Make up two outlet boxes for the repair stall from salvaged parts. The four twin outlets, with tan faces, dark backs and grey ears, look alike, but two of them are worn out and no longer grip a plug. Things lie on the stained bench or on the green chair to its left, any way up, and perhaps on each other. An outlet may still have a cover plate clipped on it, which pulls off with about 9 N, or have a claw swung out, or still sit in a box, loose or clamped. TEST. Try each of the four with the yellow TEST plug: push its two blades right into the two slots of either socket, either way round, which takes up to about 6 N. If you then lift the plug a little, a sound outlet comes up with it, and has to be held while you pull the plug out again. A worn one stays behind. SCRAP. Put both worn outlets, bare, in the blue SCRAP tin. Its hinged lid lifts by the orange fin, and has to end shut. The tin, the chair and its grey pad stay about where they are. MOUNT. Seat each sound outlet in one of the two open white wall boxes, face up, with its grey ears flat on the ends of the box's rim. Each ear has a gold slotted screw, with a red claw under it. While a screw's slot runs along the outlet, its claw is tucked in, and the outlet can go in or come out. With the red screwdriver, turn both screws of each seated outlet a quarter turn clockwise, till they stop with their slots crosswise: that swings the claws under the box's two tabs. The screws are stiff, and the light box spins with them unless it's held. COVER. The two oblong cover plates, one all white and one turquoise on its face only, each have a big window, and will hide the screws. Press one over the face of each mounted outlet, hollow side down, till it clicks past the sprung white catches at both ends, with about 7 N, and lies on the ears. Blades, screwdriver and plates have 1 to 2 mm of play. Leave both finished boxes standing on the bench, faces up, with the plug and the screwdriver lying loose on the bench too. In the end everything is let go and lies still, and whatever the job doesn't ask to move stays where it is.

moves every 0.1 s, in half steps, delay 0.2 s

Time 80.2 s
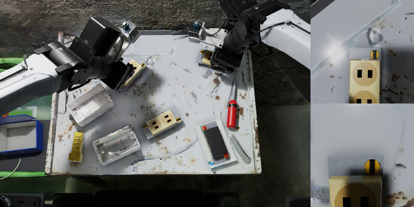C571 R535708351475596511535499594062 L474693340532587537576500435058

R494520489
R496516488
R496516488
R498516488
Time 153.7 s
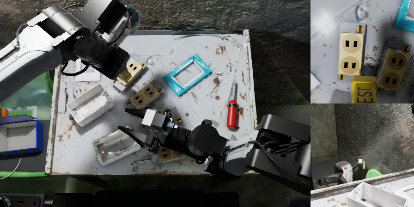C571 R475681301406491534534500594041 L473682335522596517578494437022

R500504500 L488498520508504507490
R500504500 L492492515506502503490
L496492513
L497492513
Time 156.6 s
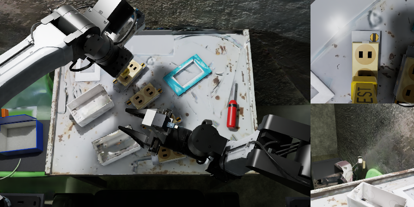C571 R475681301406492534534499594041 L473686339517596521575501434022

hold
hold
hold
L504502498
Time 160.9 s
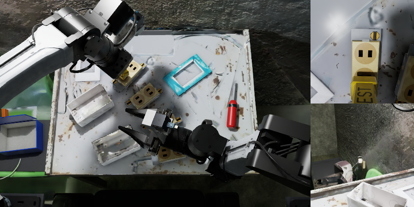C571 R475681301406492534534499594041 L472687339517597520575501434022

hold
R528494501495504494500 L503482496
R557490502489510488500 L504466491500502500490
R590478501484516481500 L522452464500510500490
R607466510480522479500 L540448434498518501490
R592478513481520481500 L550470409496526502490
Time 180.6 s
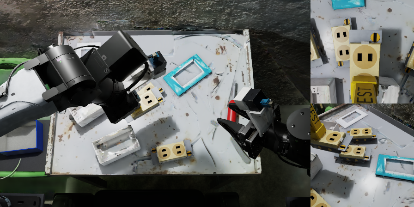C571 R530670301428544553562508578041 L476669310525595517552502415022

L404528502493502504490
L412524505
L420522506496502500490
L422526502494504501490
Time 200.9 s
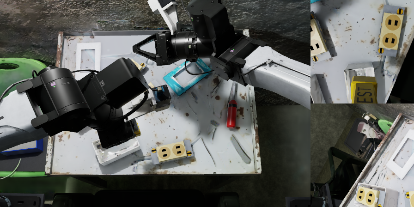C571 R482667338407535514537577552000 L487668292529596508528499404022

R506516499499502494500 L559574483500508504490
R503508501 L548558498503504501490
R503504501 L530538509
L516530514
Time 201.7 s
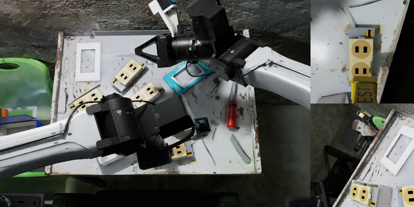C571 R483670338409539514540575552000 L499681286526596504520499402022

L502518504
L500518504
L500516504
L499508503
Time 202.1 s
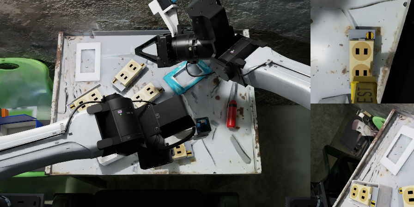C571 R483670338409539514540575552000 L500682286526597505520499402022

hold
hold
hold
hold
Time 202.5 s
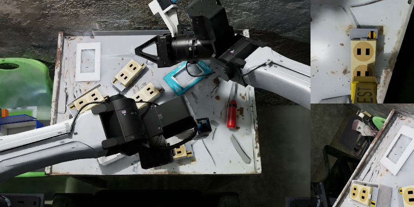C571 R483670338409539514540575552000 L499683286524597505520500402022

L501502502
L502506504
L502510504
L502514504
L501516502
L501516502
L501510502
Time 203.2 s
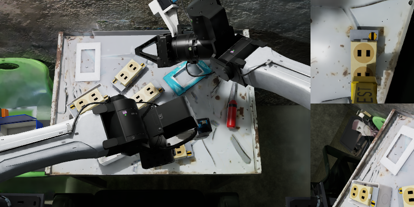C571 R483670338409539514540575552000 L500685287524597505520500402022

L499506503
L501504502
hold
hold
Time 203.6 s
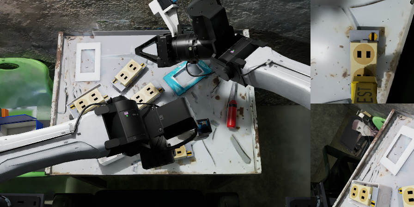C571 R483670338409539514540575552000 L500685287525597505520500402022

L498504501
hold
hold
hold
hold
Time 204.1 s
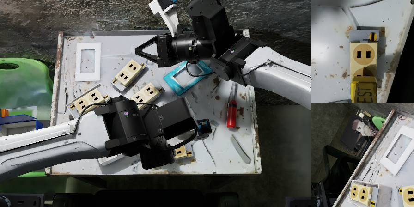C571 R483670338409539514540575552000 L500686287524597505520500402022

hold
L498504501
L498508501
L498510501
L501510502
L502510504
L502512504
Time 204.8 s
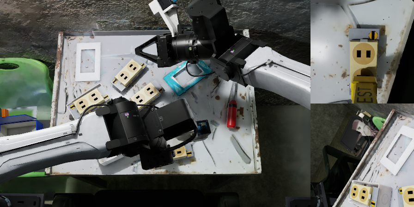C571 R483670338409539514540576552000 L499688286524597505520500402022

L501518502
L499522503
L498524501
L498524501
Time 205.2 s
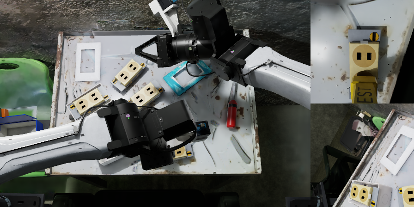C571 R483670338409539514540576552000 L500690287524597505520500402022

L498520501
L498516501
L497516499
L496516500
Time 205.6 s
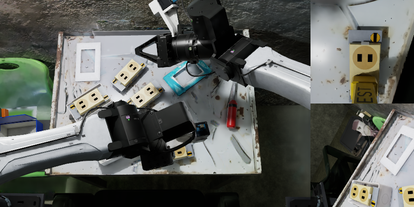C571 R483670338409538514540576552000 L500691287525597505520500402022

L496516500
L496516500
L496516500
L496516500
L496516500
L496516500
L496516500
L496516500
L496516500
L497498499
L500478500
L500470500
L500462500
L500464500
L503472501
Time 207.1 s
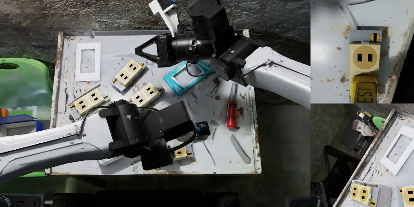C571 R483670338409538514540576552000 L500690287524597505520500402022

L503476501
L505476502
L508476503
L509476504502500495490
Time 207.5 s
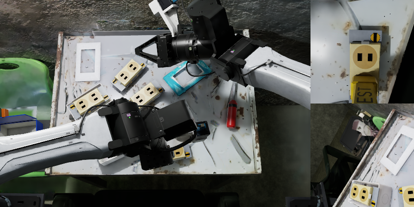C571 R483670338409538514540576552000 L499689286522597504520500402022

L509480504502500495490
L505486502
L500490500
L500492500
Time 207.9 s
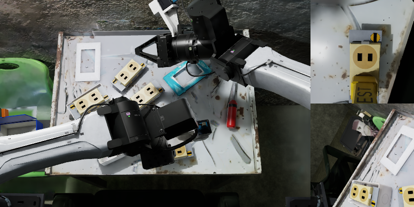C571 R483670338409538514540576552000 L500687287524597505520500402022

L500492500
L501492502
L503494501
L501494502
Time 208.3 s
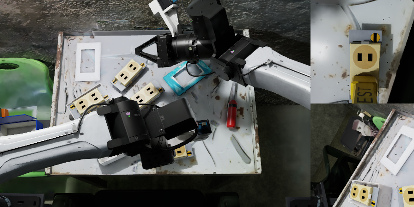C571 R483670338409538514540576552000 L500687287524597505520500402022

L501494502
L501494502
L501494502
L501494502
L502494499
L500474500
L500454500500500500490
L491428500
L481416498498498501490
L436432497497492504490
L398452494497486506490
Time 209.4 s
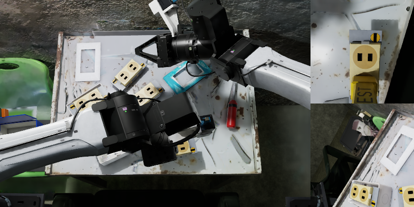C571 R483670338409538514540576552000 L501677288527596506520500402022

L359476494497480508490
L346494494497478508490
L349506495497476506490
L360510500496476505490
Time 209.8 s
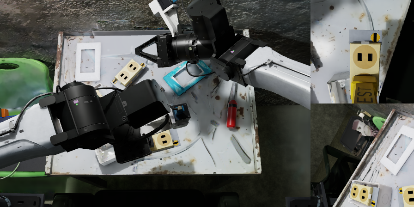C571 R483670338409538514540576552000 L483667288528595509528500404022

L394526499496482505490
L422542497497486506490
L459562494495494507490
L485572497497498506490
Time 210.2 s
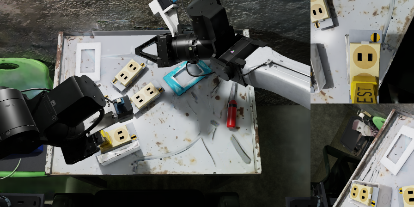C571 R483670338409538514540576552000 L463666288528595513539501408022

L501554502
L509534504
L509518504
L506516503
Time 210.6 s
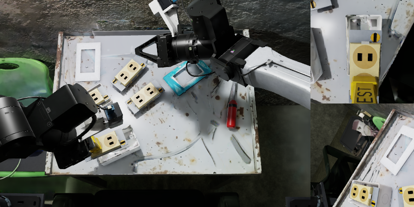C571 R483670338409538514540576552000 L460672287526596511540500408022

L503518501
L502520499
L499518498
L499516498
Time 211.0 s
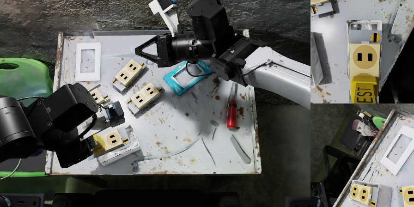C571 R483670338409538514540576552000 L461673288527595512540500408022

L500510500
L502508499
L500506500
L500506500
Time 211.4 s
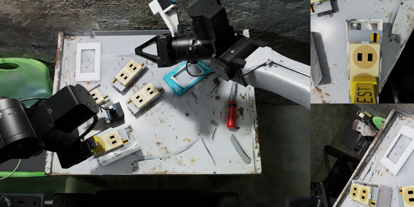C571 R483670338409538514540576552000 L461674288527596512540500408022

L499504498
hold
hold
hold
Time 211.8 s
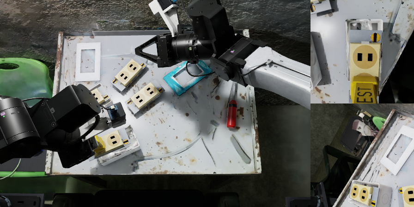C571 R483670338409538514540576552000 L461675288526596511540500408022

hold
L517508502
L535516507499502498490
L531520511
L523512515
L514500511503500494490
L509498504
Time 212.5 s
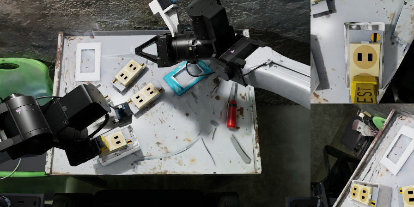C571 R483670338409538514540576552000 L464678289524596511539500408022

L505498502
L504498500
hold
hold
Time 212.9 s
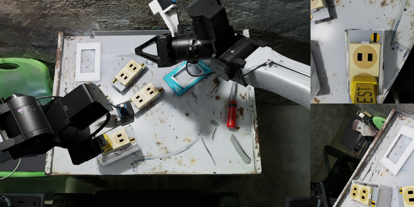C571 R483670338409538514540576552000 L465678290526596512539500408022

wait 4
L503504501
L503508501
L503512501
L500518500
L500522500
L500526500
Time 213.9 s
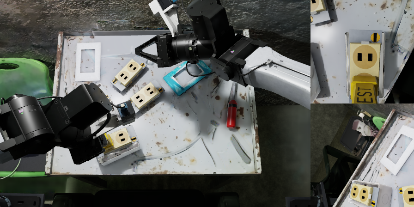C571 R483670338409538514540576552000 L465679290527596512539500408022

L500530500
L500530500
L502520499
L503510501
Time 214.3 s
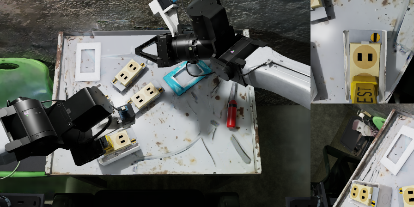C571 R483670338409538514540576552000 L465684290526596511539500408022

L500510500
L497510499
L497510499
L497510499
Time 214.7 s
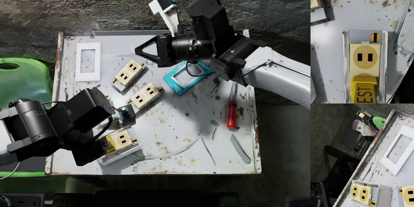C571 R483670338409538514540576552000 L465684290527596512539500408022

L496510497
L496510497
L496510497
L496510497
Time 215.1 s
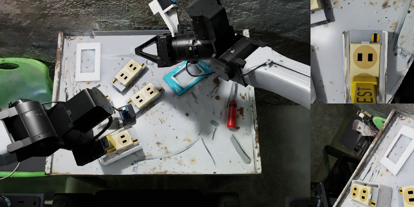C571 R483670338409538514540576552000 L466684290528595512539500408022

L495510498
L495510498
L495510498
R498514474496496502500 L497504499
R494528449492492502500 L500498500500500500490
R495554408485484501500
R494570375479478502500
R490576350475472504500
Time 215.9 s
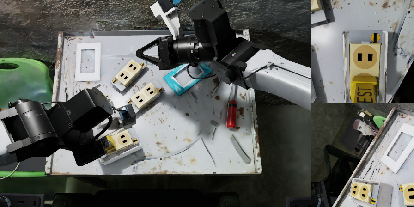C571 R484673334408538512539577551000 L466684290528595512539500408022

R490570345474472507500
R486538354477472507500
R483512362478474509500
R470496394482480509500
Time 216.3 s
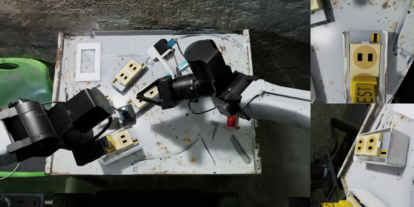C571 R483687309408540493533583544000 L466684290528595512539500408022

R465498419487484509500
R461518450491492505500
R460540471493496499500
R460556483493500495500
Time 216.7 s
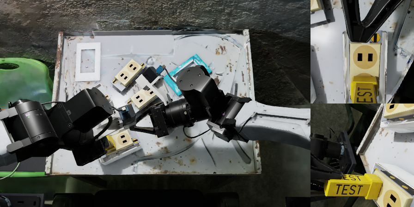C571 R478683295407533483523587543000 L466684290528595512539500408022

R459562490494502492500
R470548495495504494500
R482534500
R490528503
